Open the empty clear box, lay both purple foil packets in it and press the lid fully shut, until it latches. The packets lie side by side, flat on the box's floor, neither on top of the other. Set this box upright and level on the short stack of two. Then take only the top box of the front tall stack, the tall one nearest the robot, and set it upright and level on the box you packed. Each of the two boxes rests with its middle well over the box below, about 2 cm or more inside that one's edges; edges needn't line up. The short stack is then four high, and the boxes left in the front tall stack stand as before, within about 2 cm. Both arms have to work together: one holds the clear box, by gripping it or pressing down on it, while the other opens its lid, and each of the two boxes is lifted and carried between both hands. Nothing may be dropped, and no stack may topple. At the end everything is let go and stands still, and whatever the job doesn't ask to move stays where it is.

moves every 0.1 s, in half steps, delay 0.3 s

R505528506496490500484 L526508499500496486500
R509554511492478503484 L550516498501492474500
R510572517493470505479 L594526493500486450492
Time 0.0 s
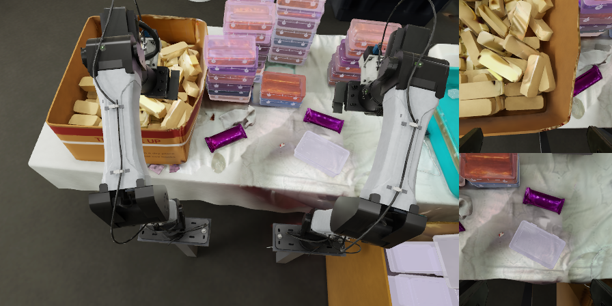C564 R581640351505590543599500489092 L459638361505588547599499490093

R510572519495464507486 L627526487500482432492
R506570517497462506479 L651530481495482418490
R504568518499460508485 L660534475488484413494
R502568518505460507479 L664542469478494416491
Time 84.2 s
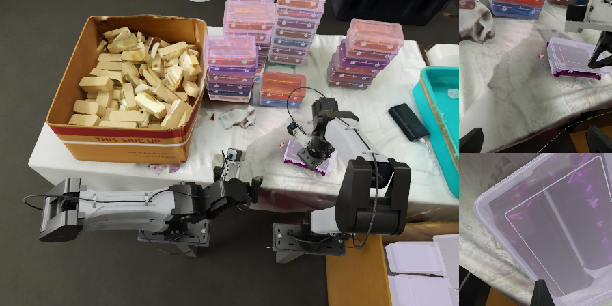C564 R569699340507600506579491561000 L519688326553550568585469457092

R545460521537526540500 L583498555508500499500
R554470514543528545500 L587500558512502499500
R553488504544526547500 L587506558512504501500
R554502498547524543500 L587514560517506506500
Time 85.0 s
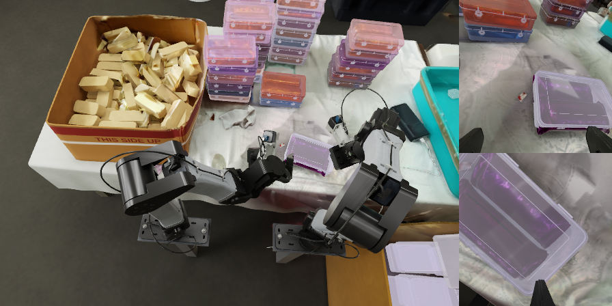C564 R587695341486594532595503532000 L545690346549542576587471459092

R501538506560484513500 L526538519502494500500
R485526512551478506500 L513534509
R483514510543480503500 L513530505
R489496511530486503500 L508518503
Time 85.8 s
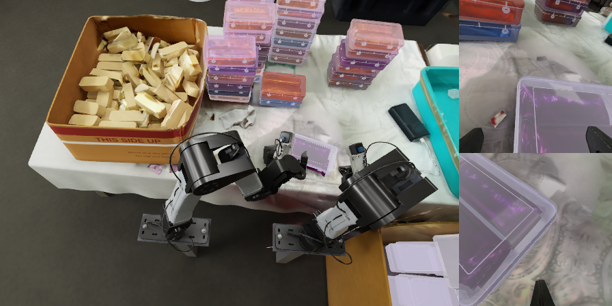C564 R595708339474567569595503532000 L557701353548538579587474459092

R503488506508500501500 L504498502
R503490506506500501500
R504492504
R504494502
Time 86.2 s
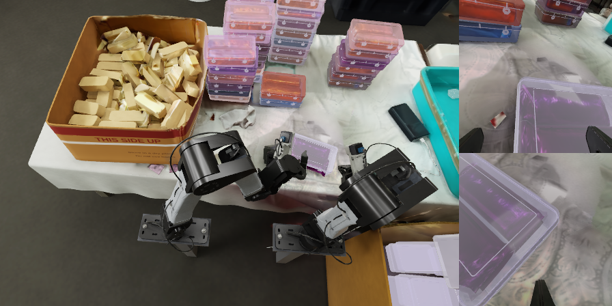C564 R595707340473565571594502534000 L557701354548537579587474459092

R504496502
R504498502
R504498502
R504498502
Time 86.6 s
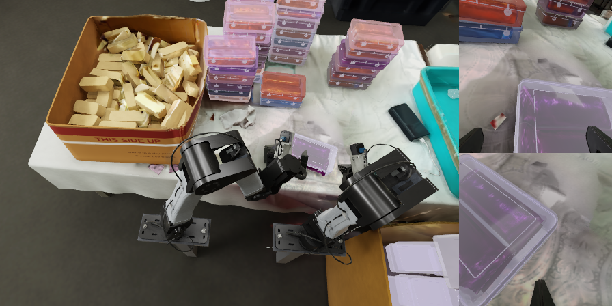C564 R595706340473563573594502533000 L557701354548537580588474460092

R504498502
R504498502
R504498502
R504498502
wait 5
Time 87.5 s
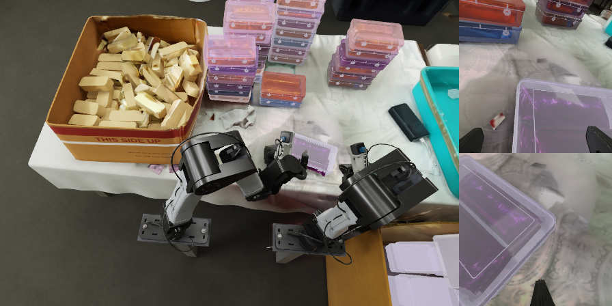C564 R595706340473563573594501534000 L557701354548537580588473460092

R489502505 L516502496
R477502511500502500500 L531506492500502500500
R475502509 L531506490
R466506502496504504500 L517508492
R470508499494504505500 L507508495
R470510497494502505500 L506508497
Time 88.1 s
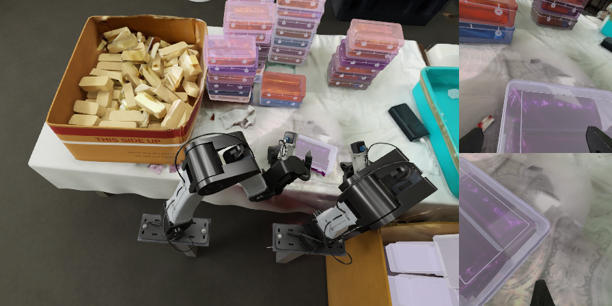C564 R596705342475562574594498533000 L561701353549536579587473458092

R471510497497502506500 L507506495500500502500
R473508495497500506500 L509504493498504500500
R473506495499500506500 L513502488496508500500
R473504495499498506500 L517502486496510498500
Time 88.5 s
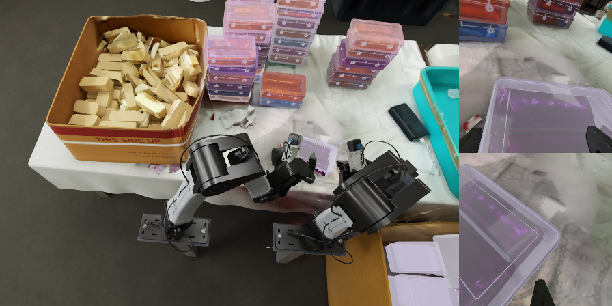C564 R593705343475562574594499533000 L563701352549536580587473459092

R471504495499498506500 L518502484496512498500
R473504497501496506500 L518500484496512498500
R463502496503494510500 L533498472493518495500
R456498499506492513500 L546494460491526491500
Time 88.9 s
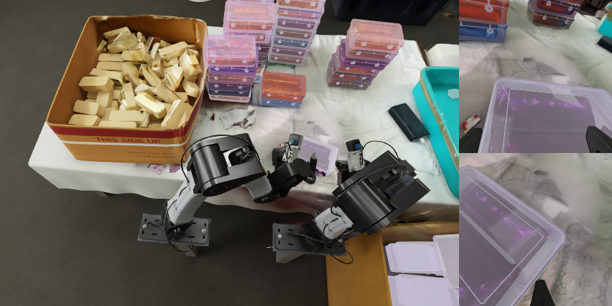C564 R593705343475562574595500532000 L564701352549535580587473459092

R456478499506492513500 L544474461491526493500
R458456499505492511500 L544452461491524493500
R459434509507490509500 L541430467493524491500
R467420524511488507500 L541406473494522485500
R459406559519480506500 L532380502498512480500
R446396587523472507500 L522368530500500480500
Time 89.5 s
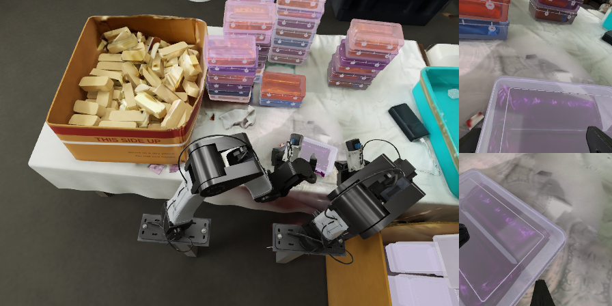C564 R591703342474563573595503532000 L563701351547539579588476459092

R431392603523466511500 L512362551502492480500
R422390606522464516500 L507360558504488481500
R416398612520462518500 L506368566506486481500
R415408617518460520500 L506374574506484483500
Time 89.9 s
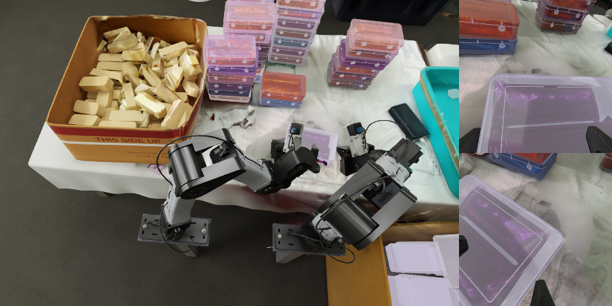C564 R589690351471561573592496540000 L560691356542541581591476465092

R419428618515462522500 L513396579506488483500
R423446618512464521500 L522412584506492483500
R429472615510466521500 L534442589504496485500
R432490612508466521500 L543472590503500490500
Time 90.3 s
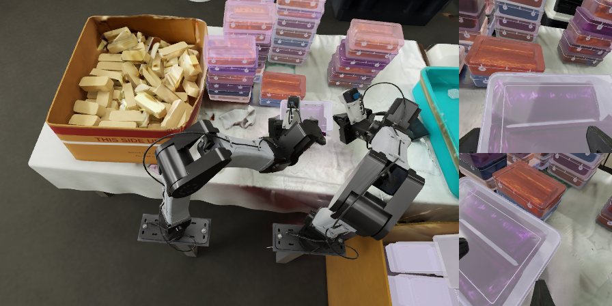C564 R585675371461556574585490552000 L555676371526538589596477482092

R434504608506466521500 L548490585501502492500
R432506605506466519500 L550496581501502492500
R433514584506470517500 L550502567501508492500
R431520564506472517500 L550508553501514490500
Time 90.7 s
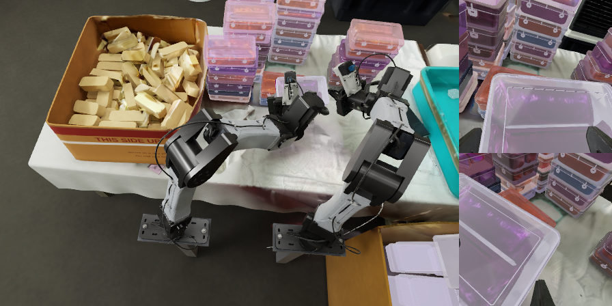C564 R583672392454551572579488560000 L554671388514534593596474495092

R430528542502476518500 L552514534501518490500
R433534532502478518500 L555516526501522490500
R434530518500480518500 L554514512501524492500
R432528506500480516500 L553508502501524492500
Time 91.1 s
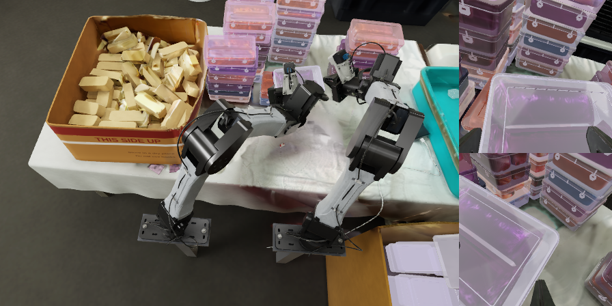C564 R583677407449550570576487564000 L554676401507533594597475502092

R432526500500480516500 L554506494499524492500
R431530496498480516500 L553516490497524492500
R437532491496482515500 L541516493497520494500
R444528488493484513500 L532516494496518496500
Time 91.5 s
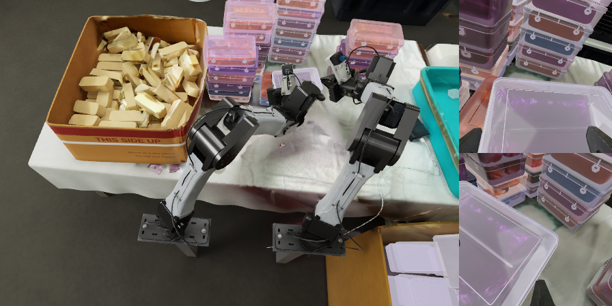C564 R584682411449548571576487564000 L554680405506532595596474502092

R454528489493488511500 L518516498496512500500
R465528490493492509500 L506516501496508502500
R475528491493496507500 L495516507496504504500
R485528492493500505500 L483514510497498506500
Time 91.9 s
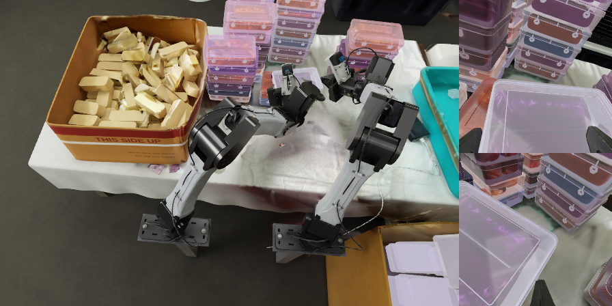C564 R584683412449547572576485564000 L555680406506530595596473502092

R489526493491500505500 L483512506497500506500
R491526493491498505500 L483508506496500504500
R493522493493498505500 L480506504496500504500
R498516496494498503500 L478504503496502504500
R496512500 L480504502496502504500
R494508503 L482504502496502504500
R494508503 L484504500496502504500
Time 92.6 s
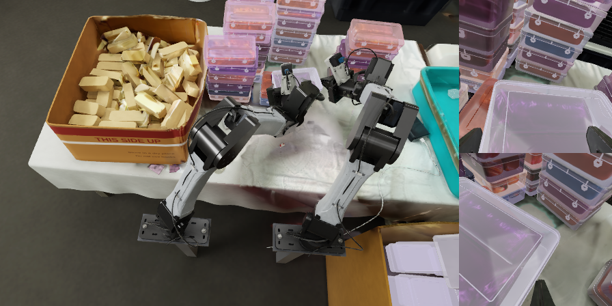C564 R584684411448549571576488564000 L554680406506530595596473503092

R494508503 L484504500496502504500
R494506503 L484504500496502504500
R494506503 L486502500496502504500
R496506502 L488500499
R496504500 L494492499
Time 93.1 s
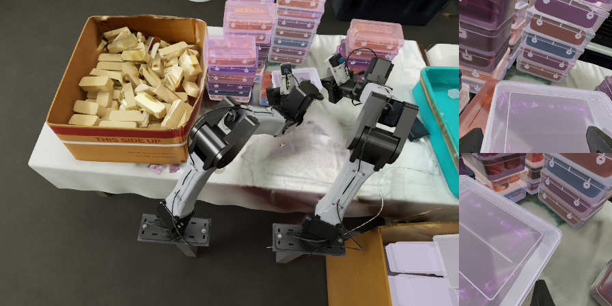C564 R584684411448549570576489564000 L554681406505530595596473503092

L494492499
L496492498
L498492498
L500494500
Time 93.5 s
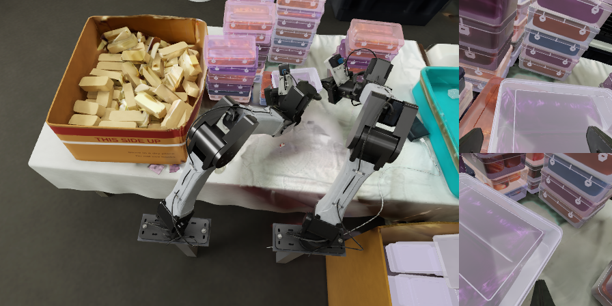C564 R584685411448549569576489565000 L552682406506532595597475503092

L502494500
L502496500
hold
L502496500
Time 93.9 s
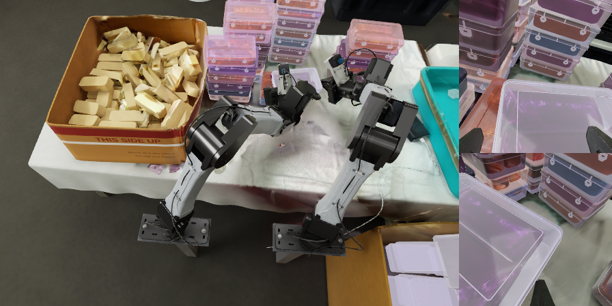C564 R584685411448549569576489565000 L552681406506532595597475503092

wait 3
R502498482 L502494482
R504496463 L502490464
R504494443 L500488446
R506482429 L504490433
R510464414 L502492415500498500500
R513456404508500497500 L497494402
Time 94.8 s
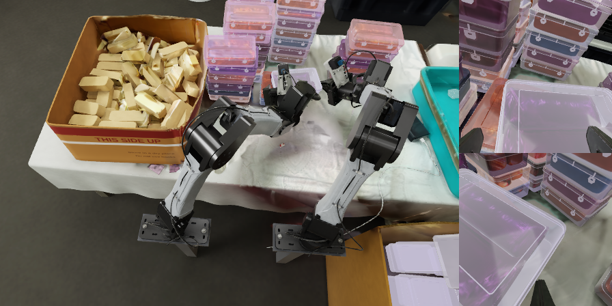C564 R584687409447550569575491565000 L551680404506532595597475502092

R497452418496502502500 L460476414491506511500
R477452436483504510500 L424460434484516520500
R456448467481502508500 L390436472486516516500
R448446488483502506500 L381426498489516511500
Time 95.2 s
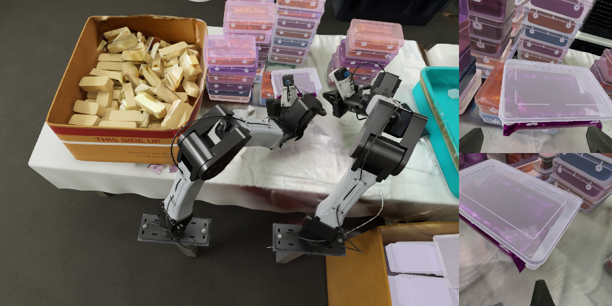C564 R585686396446550568576493565000 L552678389509534594598478499092

R441442509488500501500 L378440510491514509500
R446436520492502497500 L383454512491514507500
R449434526493502493500 L385460513494512505500
R451436528493504493500 L387460515498510500500
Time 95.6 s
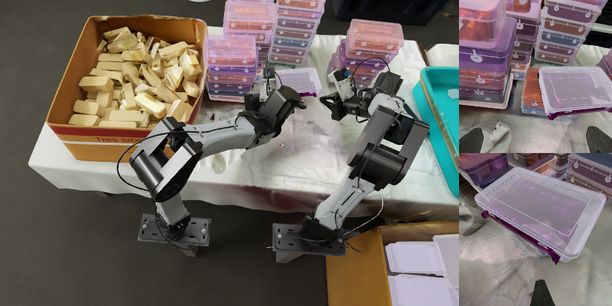C564 R578681390442554561575507566000 L532664384511541591599484496092

R451440530497504490500 L392462521502506496500
R451444530497504490500 L394468526501504490500
R451446528497506490500 L420486539500506486500
R453446530499506490500 L448498552500510484500
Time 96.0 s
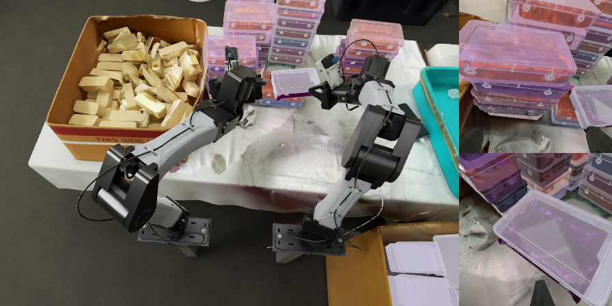C564 R568675394440557556573510568000 L508652387510540591598482497092

R453452530499508490500 L485514564497514490500
R453454532499508490500 L508522574495514494500
R451460532497508490500 L522520582496512498500
R454464534497510490500 L522508584500510498500
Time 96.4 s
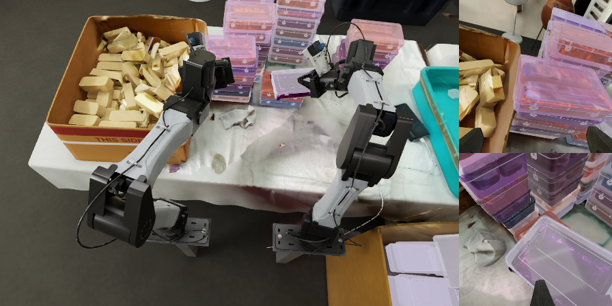C564 R559668399440559555571508570000 L490645393510535593597474500092

R454474536497512490500 L517502577500506500500
R454482534495512493500 L514504569
R452484534495512493500 L512504549
R452482534495514493500 L508504533
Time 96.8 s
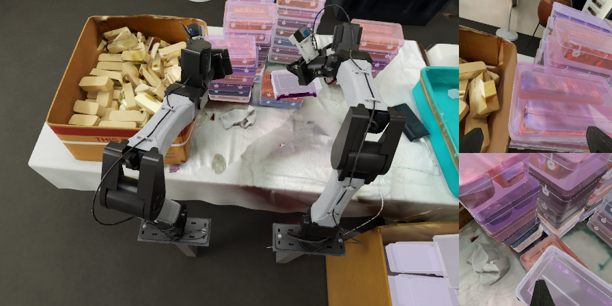C564 R549660404442559555571504571000 L491648404514537592596473497092

R449482530495514493500 L507504523
R449482528497514492500 L506502521
R458486523497514492500 L506504521
R468490520495516494500 L506504521
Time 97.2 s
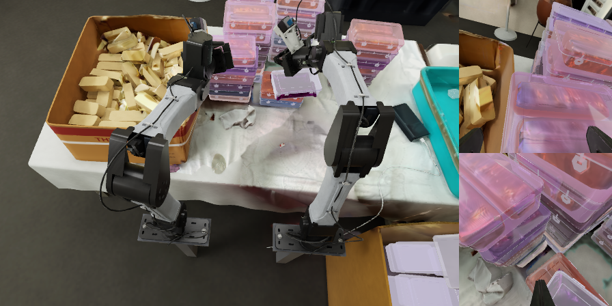C564 R538657409443561556571502570000 L492649408514537592596473496092

R488496516495514494500 L504506516
R501498512498514496500 L501504510
R509500507498512496500 L500498504
R509500505498510496500 L500498502
